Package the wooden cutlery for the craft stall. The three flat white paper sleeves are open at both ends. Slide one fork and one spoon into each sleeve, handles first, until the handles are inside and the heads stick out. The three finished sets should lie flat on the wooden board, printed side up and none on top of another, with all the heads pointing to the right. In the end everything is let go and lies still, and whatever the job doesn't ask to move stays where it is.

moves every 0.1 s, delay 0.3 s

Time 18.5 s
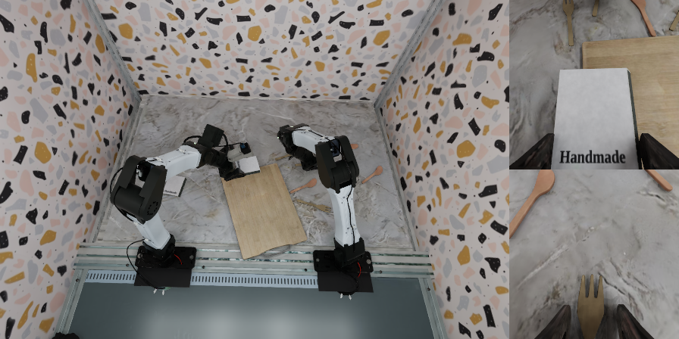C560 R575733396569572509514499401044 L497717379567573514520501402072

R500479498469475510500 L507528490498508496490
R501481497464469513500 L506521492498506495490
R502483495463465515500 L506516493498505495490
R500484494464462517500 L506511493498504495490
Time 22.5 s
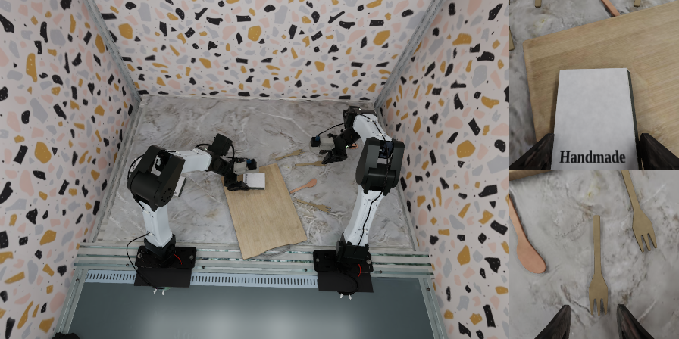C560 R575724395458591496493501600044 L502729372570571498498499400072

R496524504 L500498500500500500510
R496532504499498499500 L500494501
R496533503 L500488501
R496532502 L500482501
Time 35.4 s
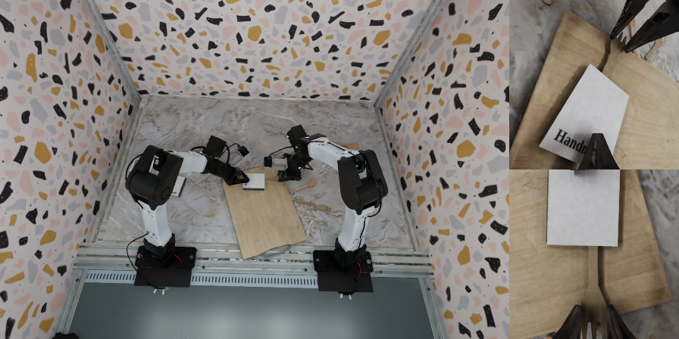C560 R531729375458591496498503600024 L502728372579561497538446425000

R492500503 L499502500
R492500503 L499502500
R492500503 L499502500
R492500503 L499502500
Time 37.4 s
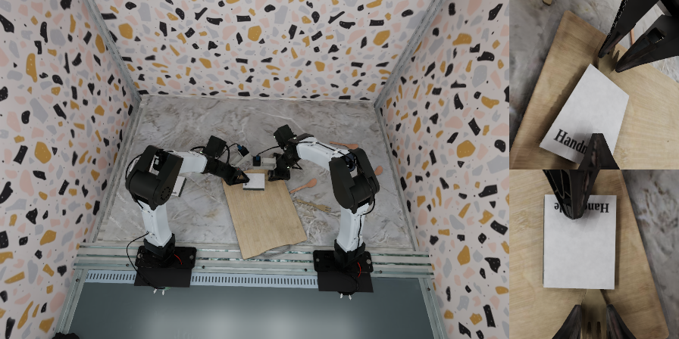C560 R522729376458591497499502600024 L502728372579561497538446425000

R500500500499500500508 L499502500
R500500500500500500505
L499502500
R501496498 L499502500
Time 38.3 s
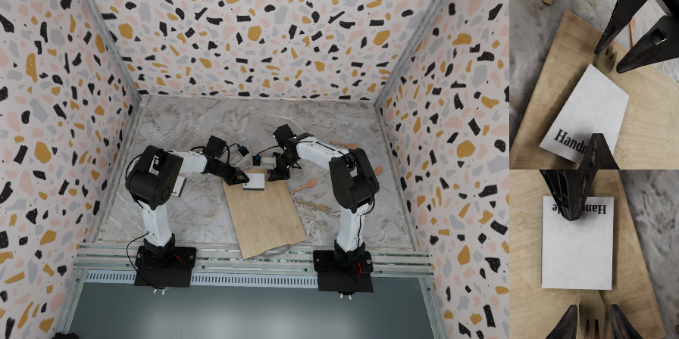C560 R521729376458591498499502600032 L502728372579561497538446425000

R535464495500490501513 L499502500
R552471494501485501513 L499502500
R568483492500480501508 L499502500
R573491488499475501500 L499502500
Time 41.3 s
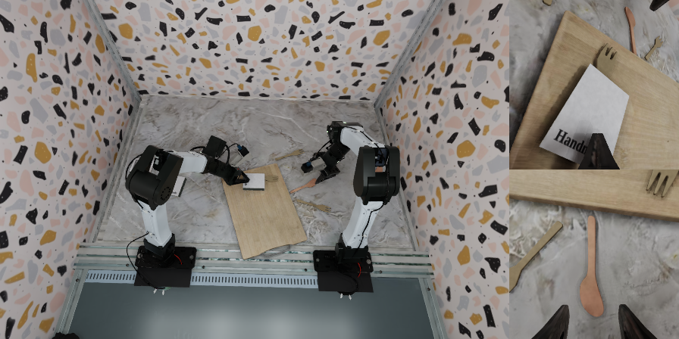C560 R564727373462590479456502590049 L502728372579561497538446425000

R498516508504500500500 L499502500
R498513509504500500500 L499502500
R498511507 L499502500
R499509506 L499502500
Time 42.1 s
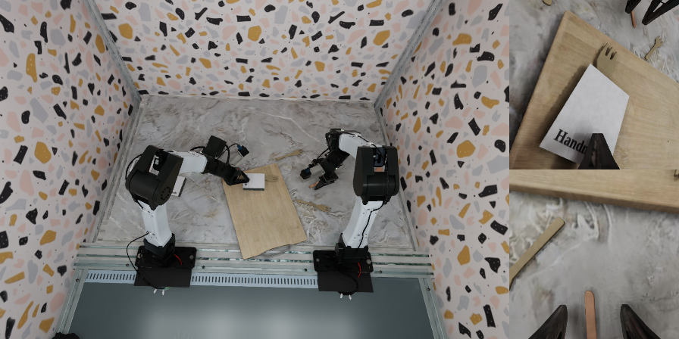C560 R564733371462590480456502590050 L502728372579561497538446425000

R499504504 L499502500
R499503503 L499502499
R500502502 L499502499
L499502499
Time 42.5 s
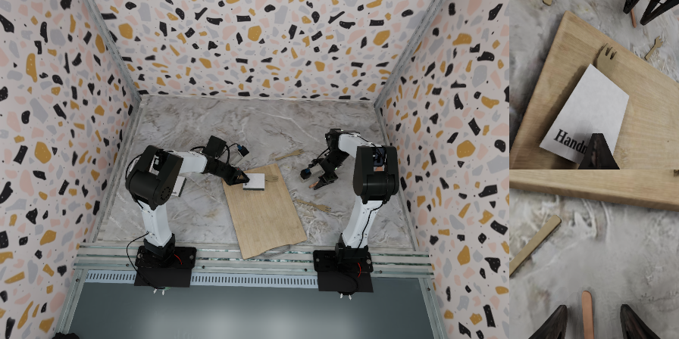C560 R564734371462590480456501590050 L502728372579561497538446425000

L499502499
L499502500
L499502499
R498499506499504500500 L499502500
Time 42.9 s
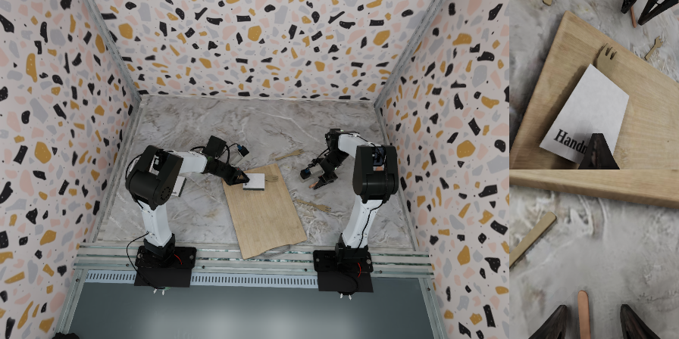C560 R564735372462591481456500590050 L502728372579561497538446425000

R497499513499509500500 L499502500
R496498521500513500500 L499502500
R495498527500516500500 L499502499
R494499530501518500500 L499502500
R493499532501519501500 L499502499
R494499528501517501500 L499502499
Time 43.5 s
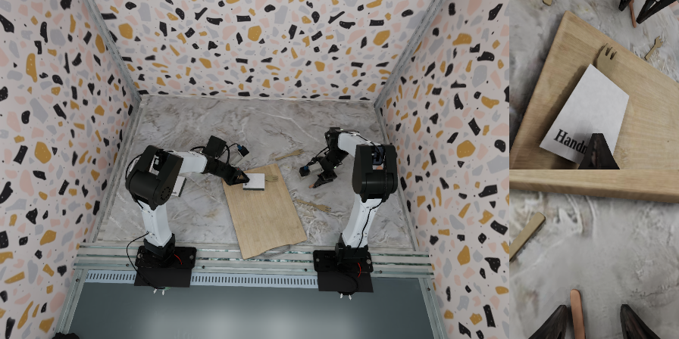C560 R564735375462591482463502593050 L502728372579561497538446425000

R494499525502515501500 L499502500
R497493518502510501500 L499502500
R499487512502506501500 L499502499
R509481508502503501507 L499502499
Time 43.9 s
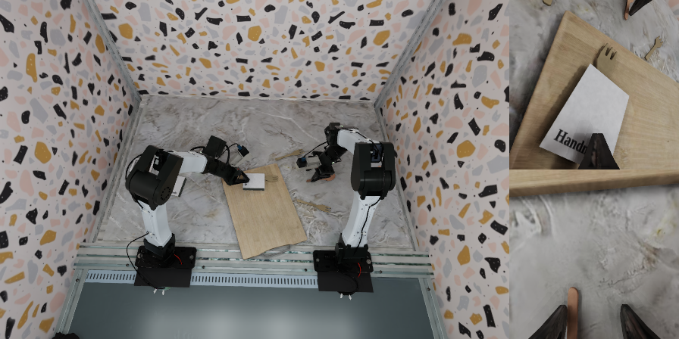C560 R563735381460591488478503597050 L502728372579561497538446425000

R519476503502502501507 L499502499
R532478496 L499502499
R542480492 L499502500
R541486492503498501500 L499502500
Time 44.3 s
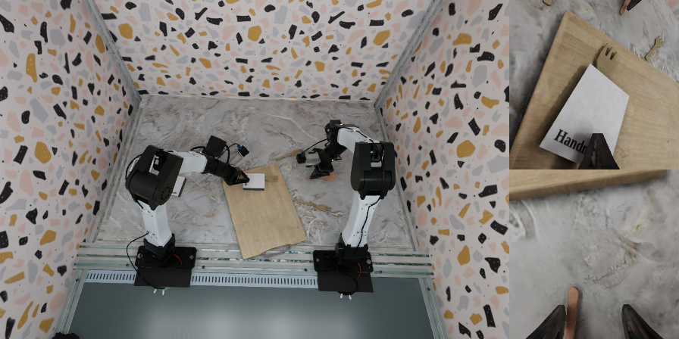C560 R563733384460591491483502599053 L502728372579561497538446425000

R536491491503497501500 L499502500
R523498492503496501500 L499502500
R513503493502496500500 L499502499
R505505495502496500500 L499502499
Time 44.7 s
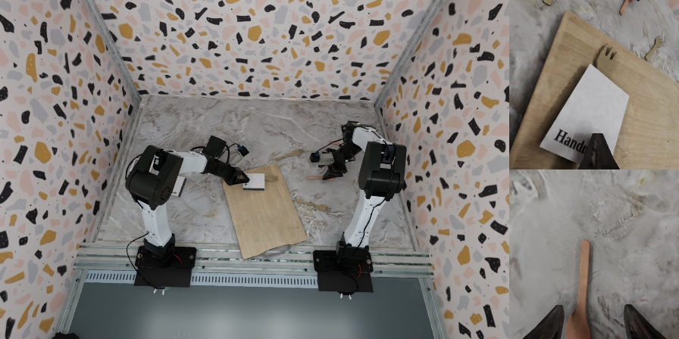C560 R576732383458591492489504599057 L502728372579561497538446425000

R502505499503497500500 L499502499
R501504501503497500500 L499502499
R500504501503498500500 L499502500
R500502502 L499502499
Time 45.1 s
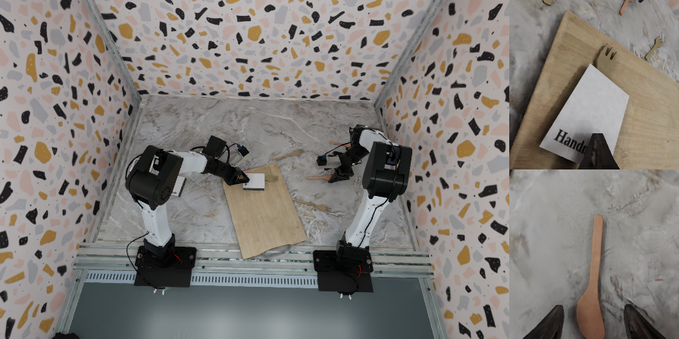C560 R581733380458590491487504599057 L502728372579561497538446425000

R500502501 L499502499
L499502499
L499502499
L499502499
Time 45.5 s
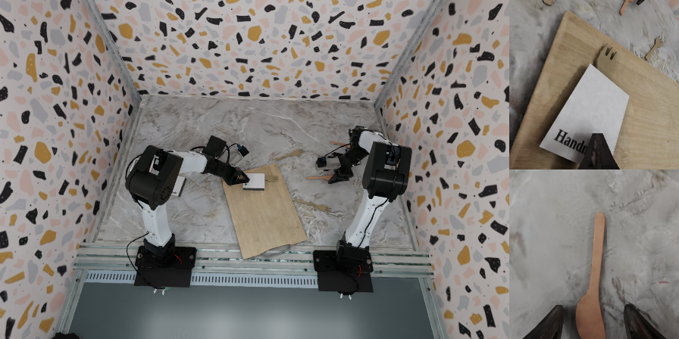C560 R581735380458591492486503599057 L502728372579561497538446425000

L499502499
L499502499
L499502500
L499502499
L499502499
R501500501500500500460 L499502500
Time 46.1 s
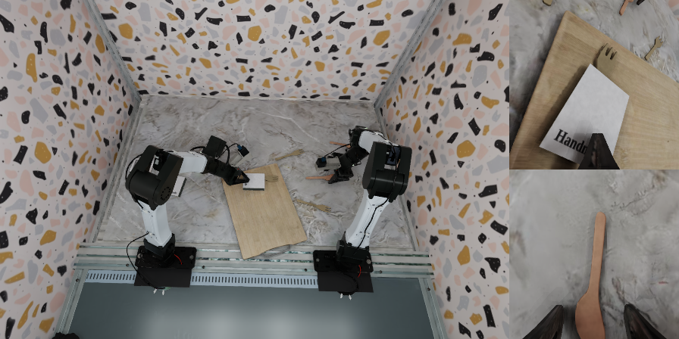C560 R581735380458591492485502599057 L502728372579561497538446425000

R501499501500500500460 L499502499
R500499499499500500470 L499502499
R500499498499500500485 L499502499
R500499498499500500485 L499502499
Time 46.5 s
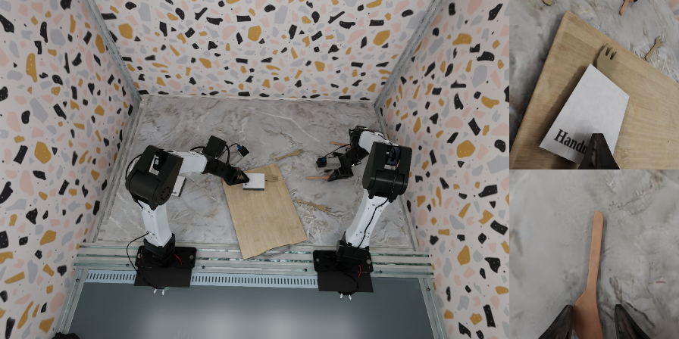C560 R581735381458591493485501599032 L502728372579561497538446425000

R500499498499500500485 L499502499
L499502499
L499502499
L499502499
L499502499
L499502499
L499502499
L499502500
L499502500
L499502499
R500499502 L499502499
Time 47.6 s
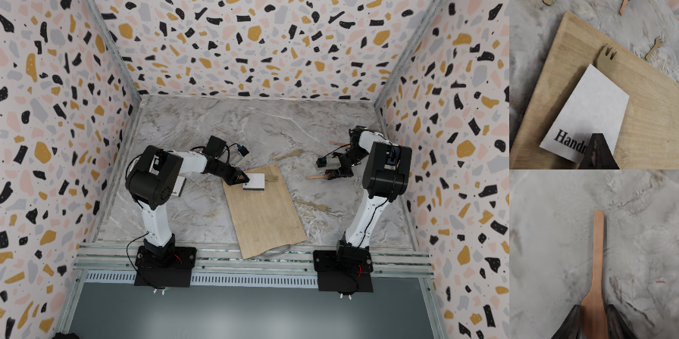C560 R581735381458591493485500599025 L502728372579561497538446425000

R500499503 L499502499
R500499503 L499502499
R500499503 L499502499
R500499503 L499502499
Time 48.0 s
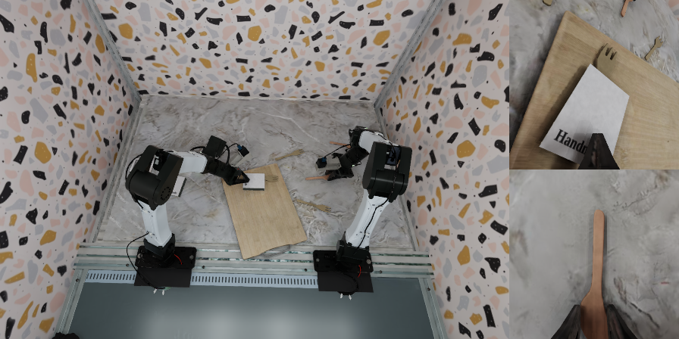C560 R581735380458591492485502599025 L502728372579561497538446425000

R500499503 L499502499
R500499503 L499502499
R500499503 L499502499
R500500502 L499502499
L499502499
L499502499
L499502499
R499491501 L499502500
R498482500 L499502499
R494469497500502500490 L499502499
R489458491500504500490 L499502499
R473454479500507500490 L499502499
R459455470499509500490 L499502499
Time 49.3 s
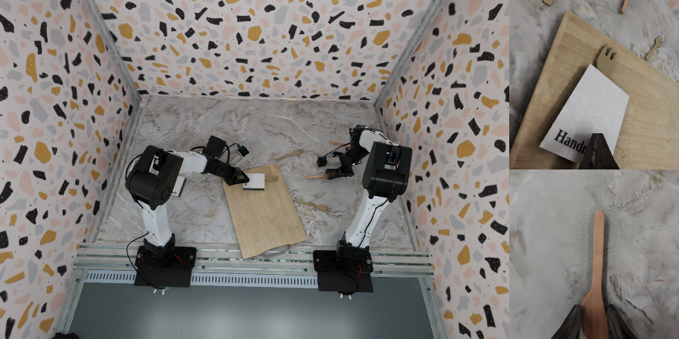C560 R581734381459591492485502599025 L502728372579561497538446425000

R444471460497511501490 L499502499
R437488454495514502490 L499502499
R441509465496516502490 L499502499
R448522480498517502490 L499502499
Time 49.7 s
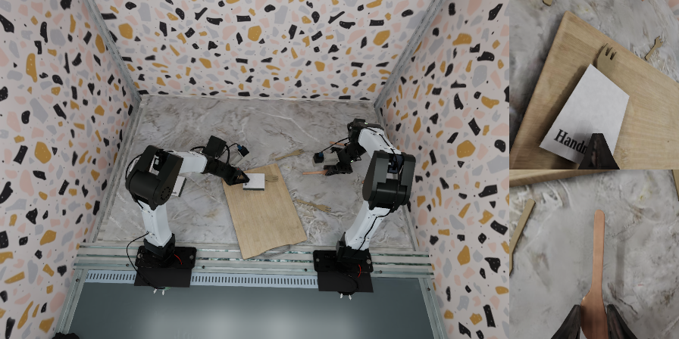C560 R574721377460592497488498599025 L502728372579561497538446425000

R457525499501515502490 L499502499
R461524507503512503490 L499502499
R468515512504509503490 L499502499
R474513510503507502490 L499502499
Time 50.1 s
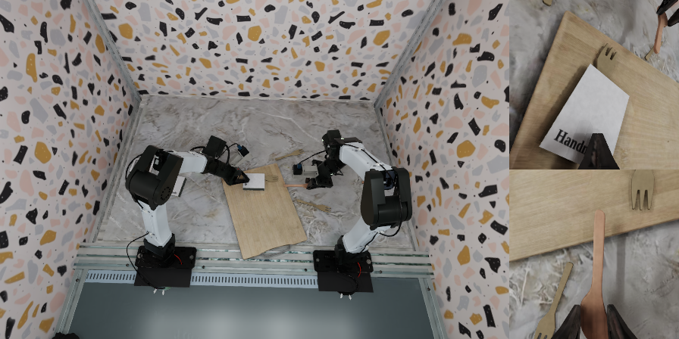C560 R555723363461592494495505600025 L502728372579561497538446425000

R482509507502505502490 L499502499
R487507504501504501490 L499502499
R492505502500503501490 L499502499
R495505501 L499502499
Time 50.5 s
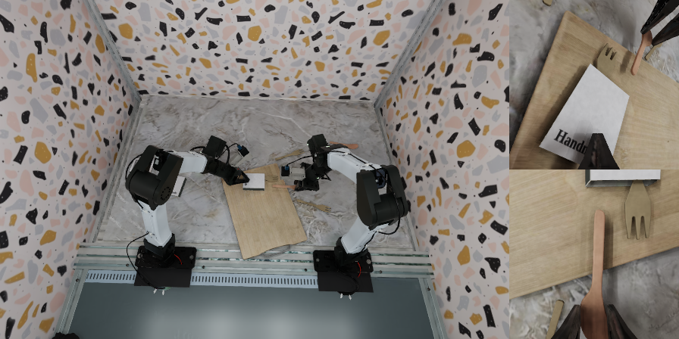C560 R546728365459591498501502600025 L502728372579561497538446425000

R497504500 L499502499
R497503500 L499502499
R497503500 L499502499
R497503500 L499502499
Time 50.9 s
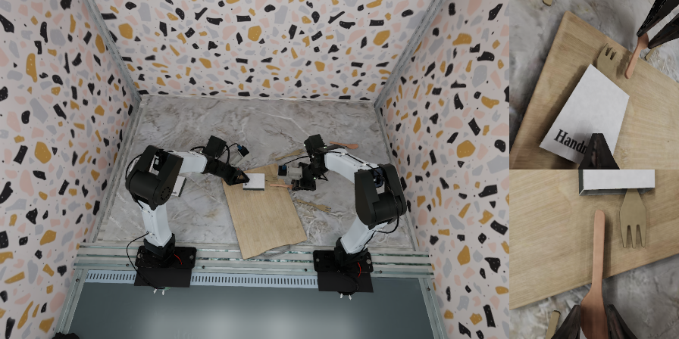C560 R544729365459591499503502600025 L502728372579561497538446425000

R498503499 L499502499
R499502499 L499502499
L499502499
L499502499
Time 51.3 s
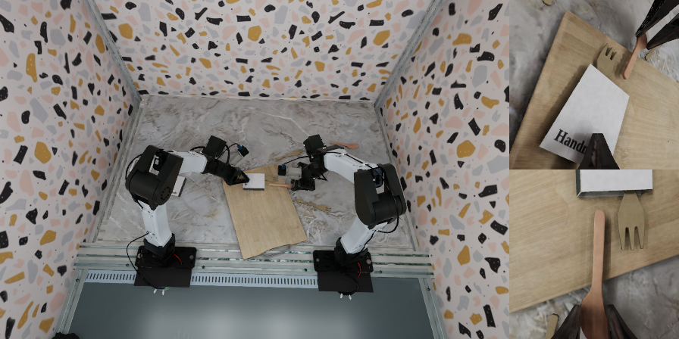C560 R544729366458591500504502600025 L502728372579561497538446425000

L499502499
R497500499 L499502499
R494500499 L499502499
R493500500 L499502499
R494500500 L499502499
R494500502 L499502499
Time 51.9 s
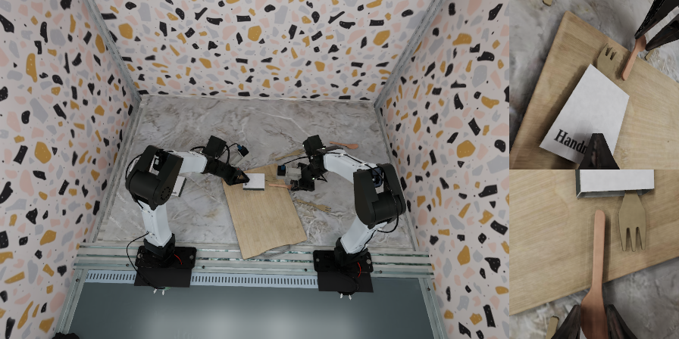C560 R543729366458591500504502600025 L502728372579561497538446425000

R496499502 L499502499
R498499503 L499502499
R499498503 L499502499
R500498503 L499502499
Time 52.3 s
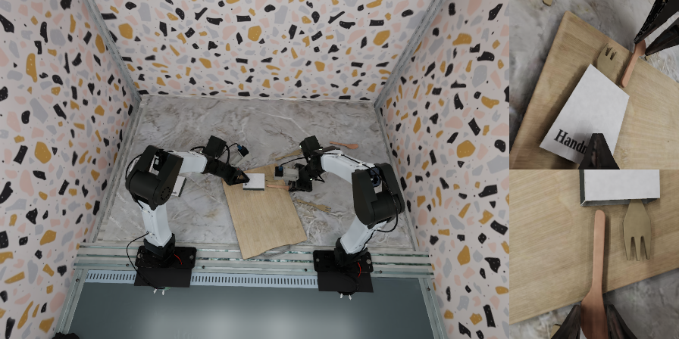C560 R541730365458591499504503600025 L502728372579561497538446425000

R500498503 L499502499
R500498503 L499502499
R500498503 L499502499
R500498503 L499502499
R500498503 L499502499
R500498503 L499502499
R500498503 L499502499
R500499503 L499502499
L499502499
L499502499
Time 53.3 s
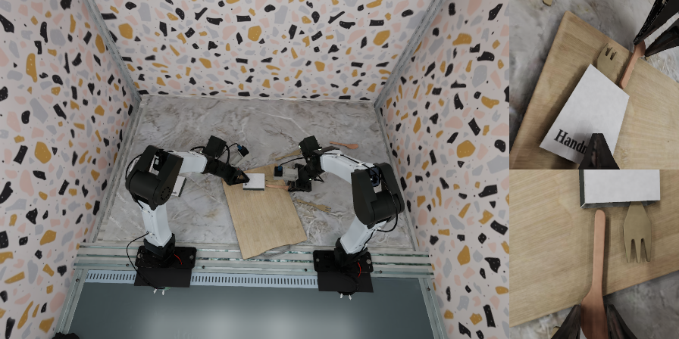C560 R541730365458591499504503600025 L502728372579561497538446425000

L499502499
L499502499
R499500500 L499502499
R498500500 L499502499
R496500500 L499502499
R494500500 L499502499
R491500500 L499502499
R490500500 L499502499
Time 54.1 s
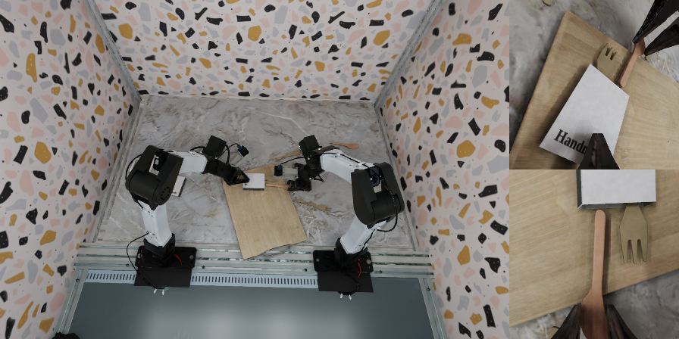C560 R540730366458591500504502600025 L502728372579561497538446425000

R491500500 L499502499
R490499500 L499502499
R490499500 L499502499
R489499500 L499502499
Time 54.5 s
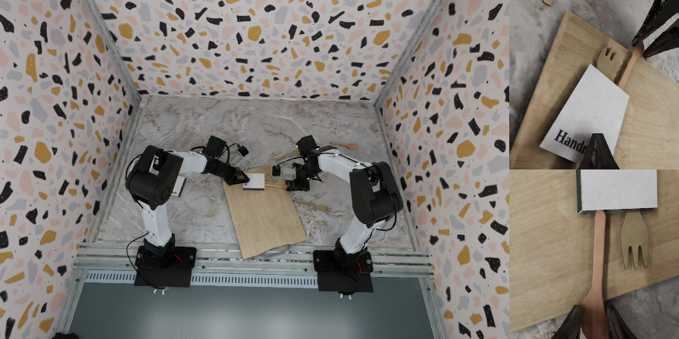C560 R539730366459591499504502600025 L502728372579561497538446425000

R488499500 L499502499
R488500500 L499502499
R488500500 L499502499
R489500500 L499502499
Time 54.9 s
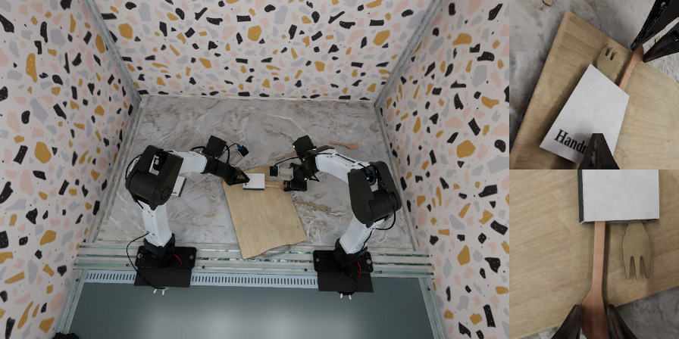C560 R537730365459591499504503600025 L502728372579561497538446425000

R489499500 L499502499
R489499500 L499502499
R489500500 L499502499
R489500500 L499502499
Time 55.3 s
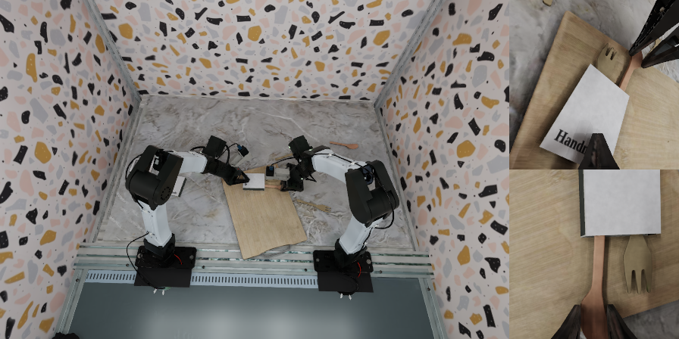C560 R533730365459591499504503600025 L502728372579561497538446425000

R488500501 L499502499
R489499501 L499502499
R489499501 L499502499
R489499500 L499502499
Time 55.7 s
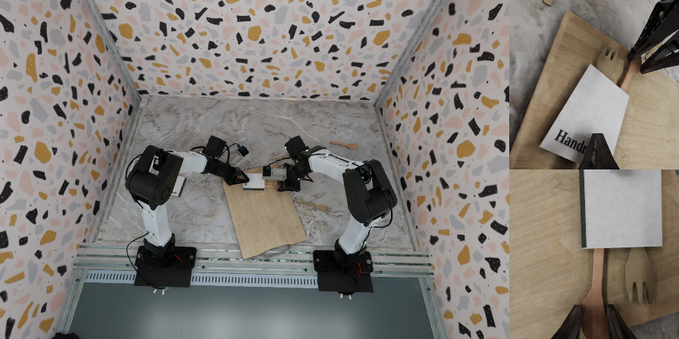C560 R530730365459591499504503600025 L502728372579561497538446425000

R489500500 L499502499
R488500500 L499502499
R488500501 L499502499
R488500501 L499502499
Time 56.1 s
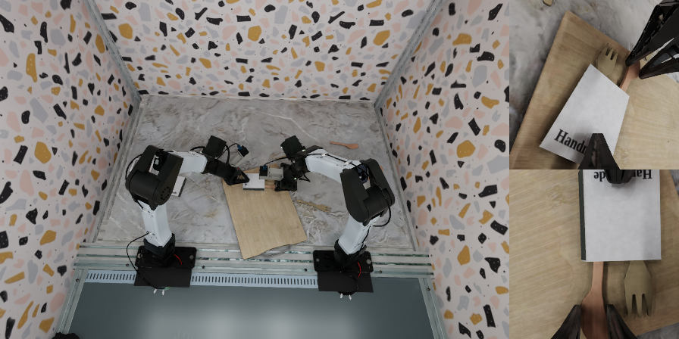C560 R527730365459591499504503600025 L502728372579561497538446425000

R489499501 L499502499
R489500500 L499502499
R489500500 L499502499
R491500500 L499502499
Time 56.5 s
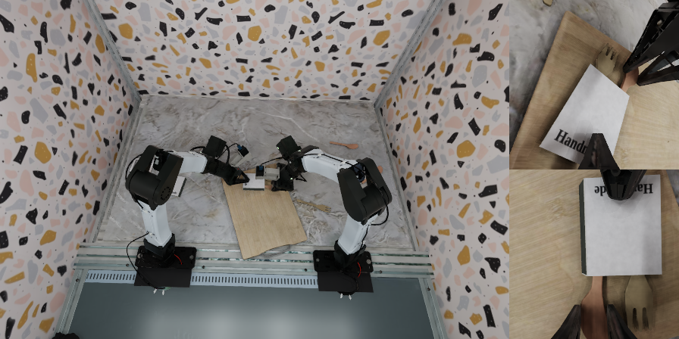C560 R524730365459591499504503600025 L502728372579561497538446425000

R494500501 L499502499
R496499501 L499502499
R497499501 L499502499
R497499500 L499502499
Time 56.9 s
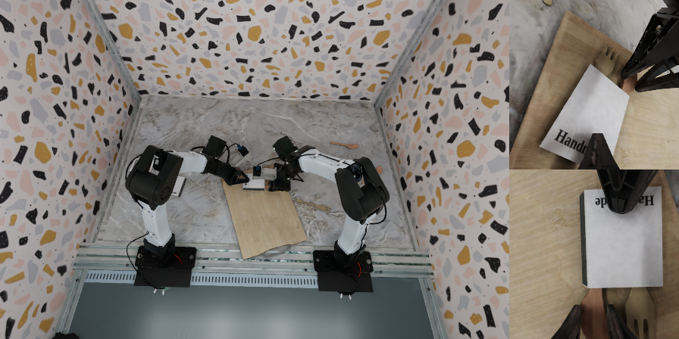C560 R522730365459591499504503600025 L502728372579561497538446425000

R497500500 L499502499
R498500500 L499502499
L499502499
L499502499
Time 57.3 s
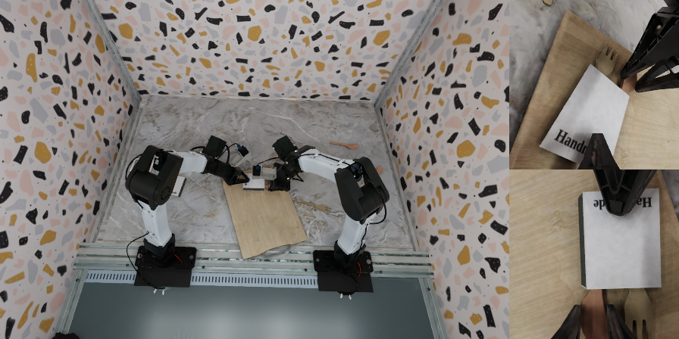C560 R522730365459591499505503600025 L502728372579561497538446425000

L499502499
L499502499
R500500499500500500514 L499502499
R500500499500500500507 L499502499
